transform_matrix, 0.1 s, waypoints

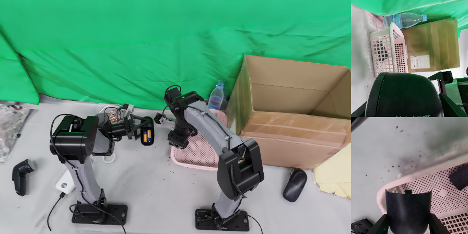R 263 -59 143, -1 5 -100, 89 -45 -3, 53. L 337 83 125, 28 -96 -2, -11 -6 99, 76. Camera -109 -40 877, 55 0 -84, 4 -100 2
right matrix: 0.453 0.891 -0.007 0.263 0.891 -0.452 0.049 -0.059 0.041 -0.029 -0.999 0.143; gripper: 0.053
left matrix: 0.952 -0.110 0.284 0.337 0.279 -0.057 -0.958 0.083 0.122 0.992 -0.024 0.125; gripper: 0.076

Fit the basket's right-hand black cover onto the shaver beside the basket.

right matrix: 0.727 0.676 0.121 0.257 0.670 -0.737 0.089 -0.025 0.149 0.016 -0.989 0.180; gripper: 0.048
left matrix: 0.953 -0.113 0.281 0.337 0.277 -0.053 -0.959 0.083 0.123 0.992 -0.020 0.125; gripper: 0.036
